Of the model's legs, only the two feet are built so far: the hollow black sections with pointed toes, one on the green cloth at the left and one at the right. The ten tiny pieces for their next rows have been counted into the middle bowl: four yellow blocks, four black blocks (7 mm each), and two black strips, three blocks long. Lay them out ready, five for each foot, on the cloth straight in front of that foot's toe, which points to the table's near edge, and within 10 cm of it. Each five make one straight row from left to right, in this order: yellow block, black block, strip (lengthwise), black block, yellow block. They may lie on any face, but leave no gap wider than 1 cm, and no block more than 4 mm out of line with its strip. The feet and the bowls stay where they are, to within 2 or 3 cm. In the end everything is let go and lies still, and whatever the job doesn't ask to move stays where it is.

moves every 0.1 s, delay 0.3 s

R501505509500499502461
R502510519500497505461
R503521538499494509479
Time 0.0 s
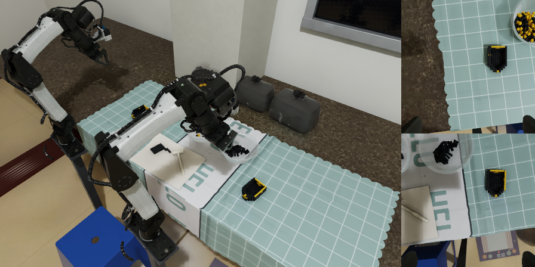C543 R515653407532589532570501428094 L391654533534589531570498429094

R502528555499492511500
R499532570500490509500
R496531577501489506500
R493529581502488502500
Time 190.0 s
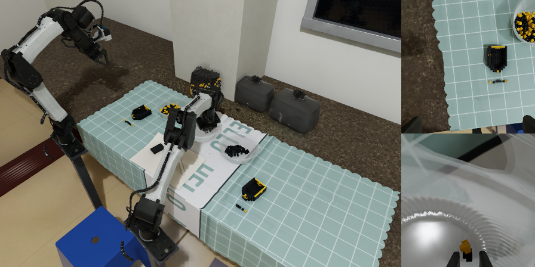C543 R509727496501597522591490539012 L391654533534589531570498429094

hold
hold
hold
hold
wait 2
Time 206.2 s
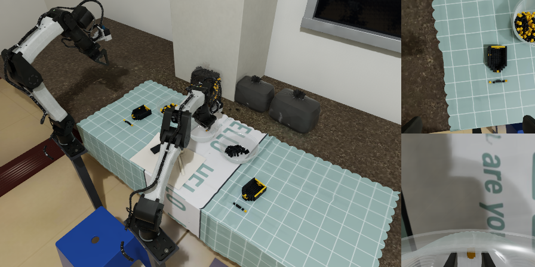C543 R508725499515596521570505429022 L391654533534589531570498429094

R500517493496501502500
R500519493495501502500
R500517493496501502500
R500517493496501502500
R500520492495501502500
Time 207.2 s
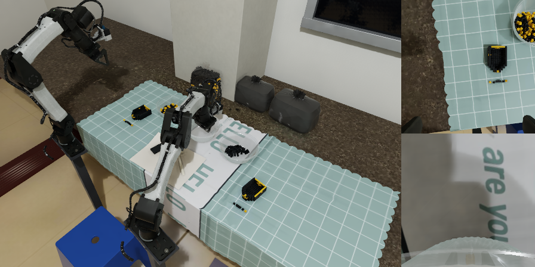C543 R508727499515597520570504429022 L391654533534589531570498429094

hold
R500501500500500500478
R500501500500500500478
R500501500500500500493
R500501500500500500495
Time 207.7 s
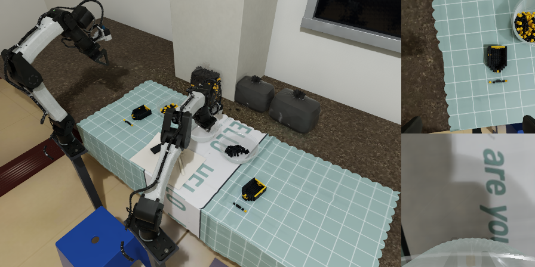C543 R508727499515597520570504429015 L391654533534589531570498429094

R500501500500500500495
R500501500500500500495
hold
hold
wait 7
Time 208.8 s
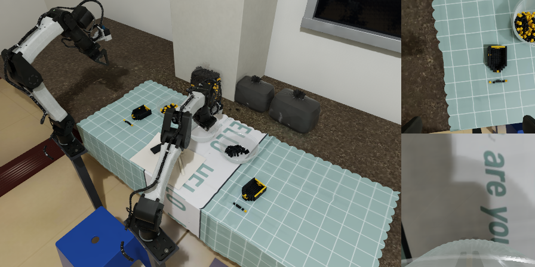C543 R508727499515597521570504429006 L391654533534589531570498429094

R500491501501500500506
R501481502503500499500
R502459505508502497500
R503437508512504496500
R503414510519509495500
R504396514524515494500
R504404506524517495500
R505422499522518496500
R507447487518518498500
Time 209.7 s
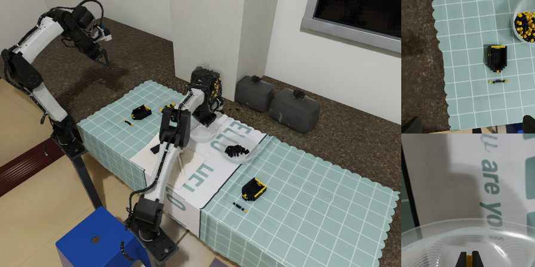C543 R508718500517595526568508427006 L391654533534589531570498429094

R510460483517518498500
R514466479517520498500
R516464477519522498500
R519462472520526498500
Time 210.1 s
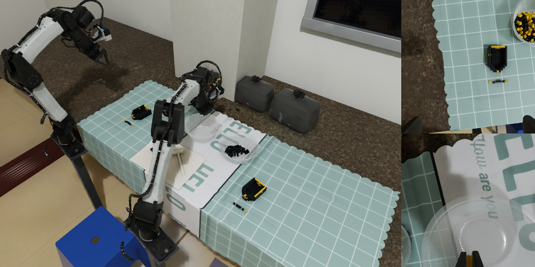C543 R507701497522590537559518421006 L391654533534589531570498429094

R524462466521530498500
R529465456522535499500
R532469448522539500500
R535473441522544500500
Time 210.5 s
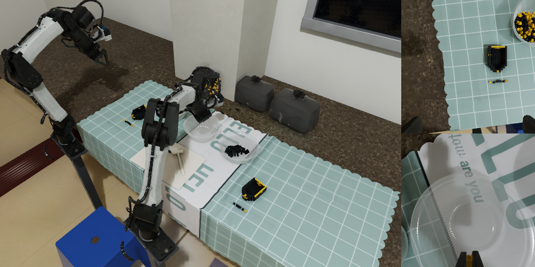C543 R505700486527588539545525414006 L391654533534589531570498429094

R537476437522547501500
R541482434520549500500
R544487432518549500500
R548494431515547499500
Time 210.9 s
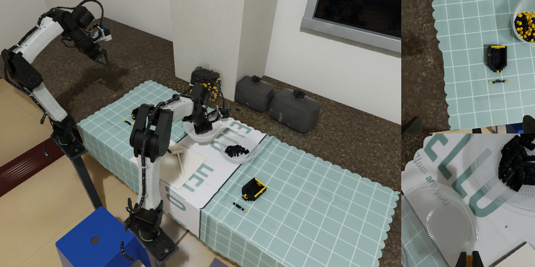C543 R510699467537585538514536408006 L391654533534589531570498429094

R549499430512544499500
R546506425505539499500
R542510420499534499500
R533516421492528500500
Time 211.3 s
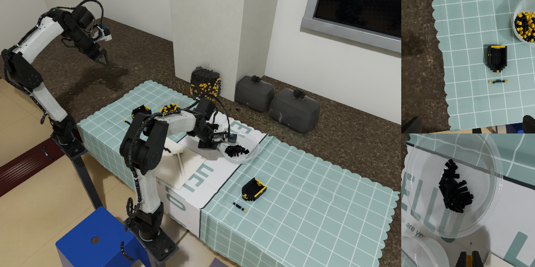C543 R520702444549583527472544415006 L391654533534589531570498429094

R525520423488523501500
R513524438485516504500
R503531448482511507500
R497530462481505508500
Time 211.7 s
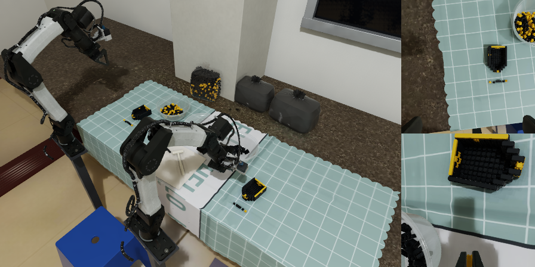C543 R531710420550586507444538426006 L391654533534589531570498429094

R493526468482502508500
R496513476486501504500
R499504480490501502500
R500500483492502501500
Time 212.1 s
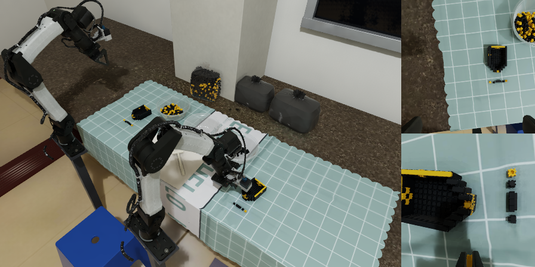C543 R533720407544589491435525428006 L391654533534589531570498429094

R500499484493502501500
R499499484494503501500
R500499484494503500500
R500499484494503500500
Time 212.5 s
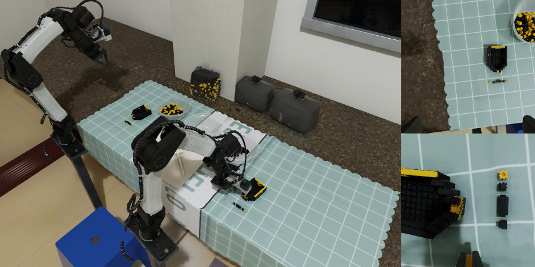C543 R532722406543590487436520426005 L391654533534589531570498429094

R500499484494503500500
R500498485494503500500
R501498485494503500500
R500498487495502501500
R500498489496502501500
R500498490496502501500
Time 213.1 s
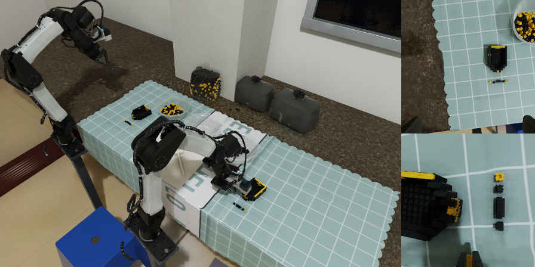C543 R532722405542589486436519426005 L391654533534589531570498429094

R500498491496502500500
R500498492497501500500
R500498492497501500500
R500498492497501500500
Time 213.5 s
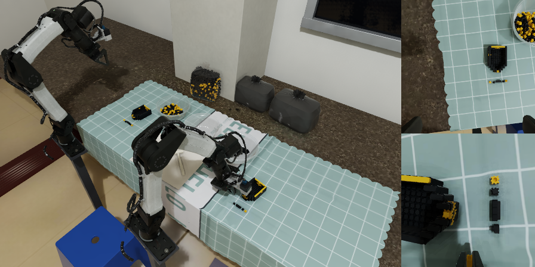C543 R532722404542589485435518426005 L391654533534589531570498429094

R500498492497502500500
R500498492497502500500
R500498492497502500500
R500498492497502500500
R500498492497502500500
R500498493497502500500
R501498495
R501498498
R501498499
R502498500
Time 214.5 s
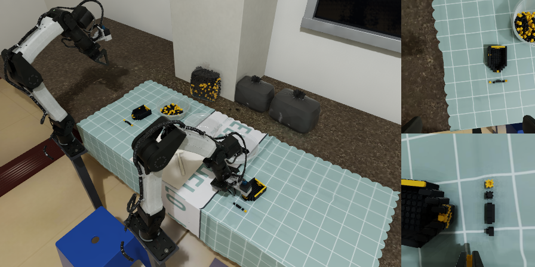C543 R532722402542589482435516426005 L391654533534589531570498429094

R502498500
R502498500
R500500498499501500500
R499501495497502501500
R498503493496502501500
R497504492495502501500
R498504493495502501500
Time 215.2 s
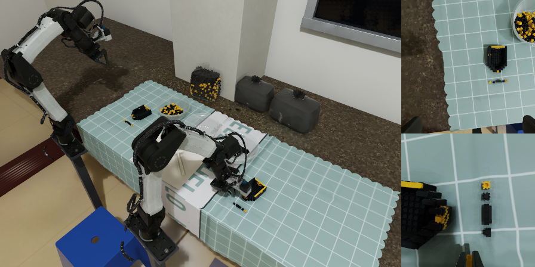C543 R531722402541589481434515426005 L391654533534589531570498429094

R497506495496502502500
R497508496497502503500
R497508497497502502500
R498507498498502502500
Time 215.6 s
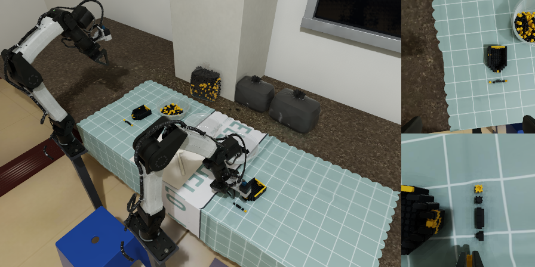C543 R531723400540589477434511426005 L391654533534589531570498429094

R498507498498502502500
R498507499498502502500
R498508499498502502500
R498507499498502502500
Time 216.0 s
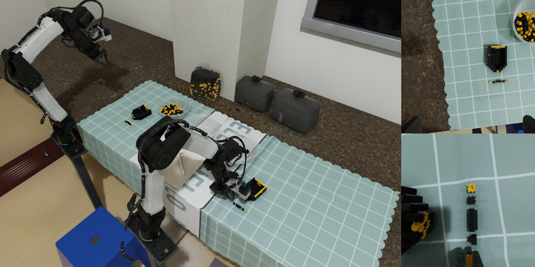C543 R530725398538589474433507426005 L391654533534589531570498429094

R498507499
R498507499499502502500
R500500500500500500500
hold
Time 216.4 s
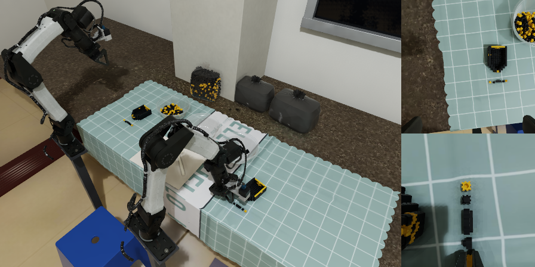C543 R529728398536589472433503426005 L391654533534589531570498429094

hold
hold
R500500500500500500514
R500500500500500500511
R500500500500500500506
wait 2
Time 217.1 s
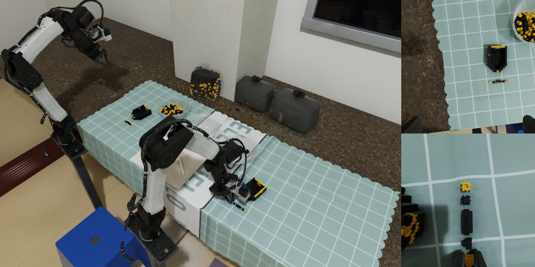C543 R529728398536589472433503426013 L391654533534589531570498429094

hold
R503491502502500497500
R505482504504500495500
R508470507507500491500
R511458509510500487500
R510455508511500487540
R508458507510500488540
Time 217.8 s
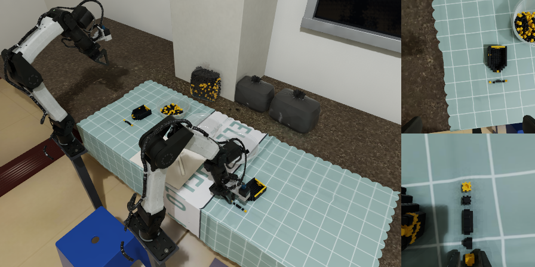C543 R530726398537589473433505426016 L391654533534589531570498429094

R505467504508500491525
R504474503506500492505
R502482502504500495500
R501488501503500496500
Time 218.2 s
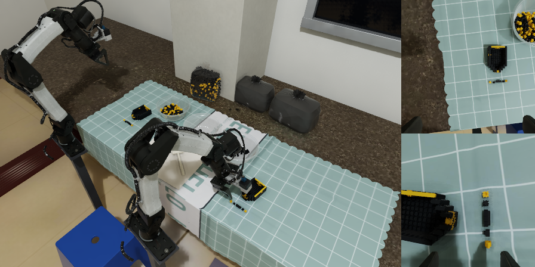C543 R533715400548586481435520427056 L391654533534589531570498429094

R501491501502500497500
R501492501502500498500
R501491501502500497500
R501491501502500497500
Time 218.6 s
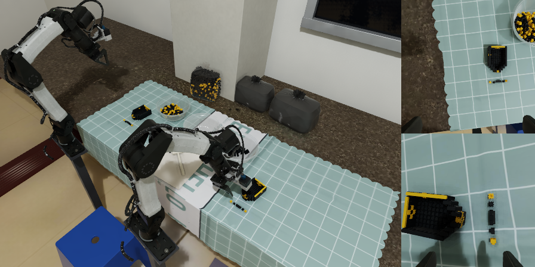C543 R533711401551585484436525428060 L391654533534589531570498429094

R502491502502500497500
R502491501502500497500
R502491501502500497500
R502491502502500497500
R502491502502500497500
R502491502502500497500
R502491501502500497500
R502491502502500497500
R501492501502500498500
R501493501
R501494501
R501493502
R502493502
R502493502502500498500
R502493502502500498500
R502493502502500498500
R502493502502500498500
R502493502502500498500
R502493502502500498500
R502494502
R501496502
R501497501
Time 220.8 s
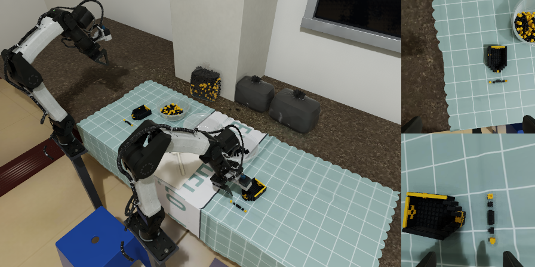C543 R533711401551585484436525428060 L391654533534589531570498429094

R501498501
R501498501
R501498501
R501499501
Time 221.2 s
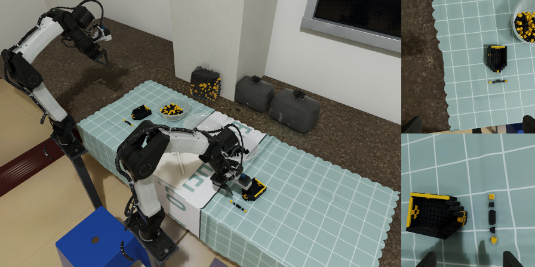C543 R533710401552584485436526428060 L391654533534589531570498429094

R501499501
R501499501
R501499501
R501499501
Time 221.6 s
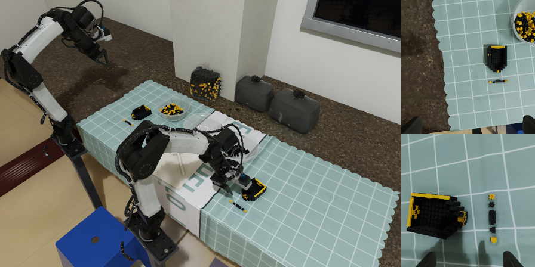C543 R533709401552584485436526428060 L391654533534589531570498429094

R501499501
R501499501
R501499501
hold
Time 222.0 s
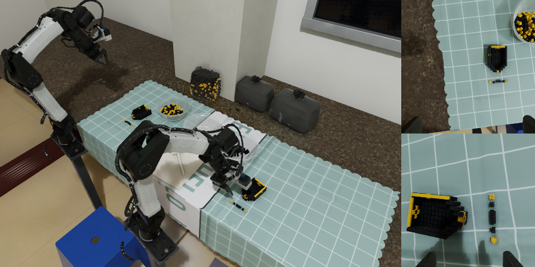C543 R533709401552584485436526428060 L391654533534589531570498429094

hold
hold
hold
hold
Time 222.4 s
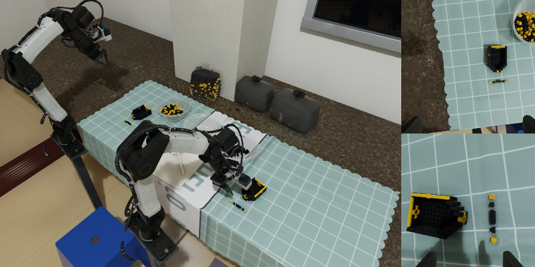C543 R533709401552584485436526428060 L391654533534589531570498429094

done
